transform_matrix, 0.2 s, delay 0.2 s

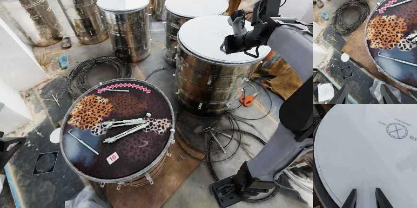R 496 -386 544, 73 -5 -68, -7 -100 0, 30. L 272 368 615, 64 -16 -75, -49 -84 -24, 51. Camera 56 61 922, 54 -14 -83, -30 -95 -3
right matrix: 0.680 -0.072 0.730 0.496 -0.050 -0.997 -0.052 -0.386 0.731 -0.001 -0.682 0.544; gripper: 0.030
left matrix: 0.591 -0.488 0.642 0.272 -0.521 -0.839 -0.158 0.368 0.616 -0.241 -0.750 0.615; gripper: 0.051

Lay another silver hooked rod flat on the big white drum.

right matrix: 0.566 0.258 0.783 0.486 0.199 -0.964 0.174 -0.255 0.800 0.057 -0.597 0.578; gripper: 0.036
left matrix: 0.592 -0.489 0.641 0.272 -0.520 -0.839 -0.159 0.368 0.616 -0.239 -0.751 0.615; gripper: 0.050
